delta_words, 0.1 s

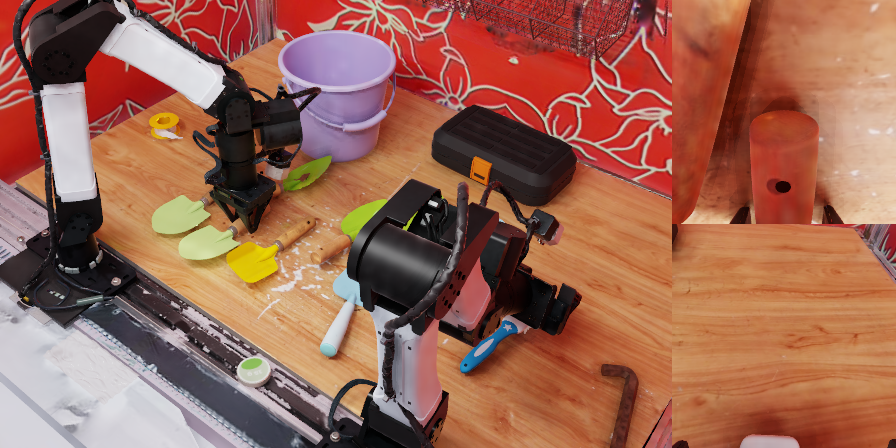R 304 788 771, 70 44 57, 67 -13 -73, 92. L -149 841 972, 0 100 1, 79 0 -61, 35. Camera 856, 0 66 75, 100 -1 0

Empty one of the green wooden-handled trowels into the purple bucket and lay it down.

R right 0 tipaway 0 L left 1 up 7 tipaway 0 open 1
